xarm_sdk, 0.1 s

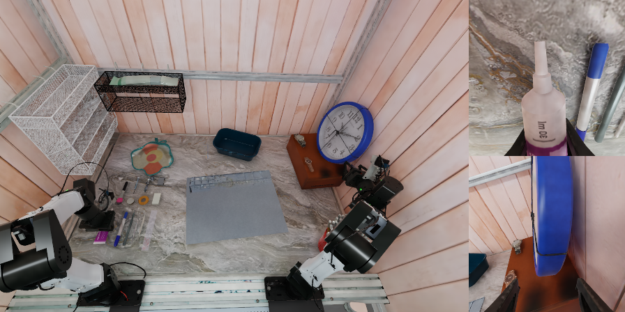R 377 -572 219, 99 -7 -13, -10 -96 -25, 62. L 212 391 31, 1 1 -100, 0 -100 -1, 31. Camera -105 -59 853, 64 -5 -77, -3 -100 4
right.set_servo_cartesian([377.1, -572.3, 219.0, -118.2, -73.7, -66.6])
right.set_gripper_position(574)
left.set_servo_cartesian([212.3, 390.6, 30.8, -179.5, -0.5, -0.2])
left.set_gripper_position(292)

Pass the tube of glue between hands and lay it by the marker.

right.set_servo_cartesian([378.9, -574.8, 213.1, -118.3, -73.7, -65.5])
right.set_gripper_position(576)
left.set_servo_cartesian([203.0, 388.2, 19.5, -179.9, 1.4, -0.8])
left.set_gripper_position(230)
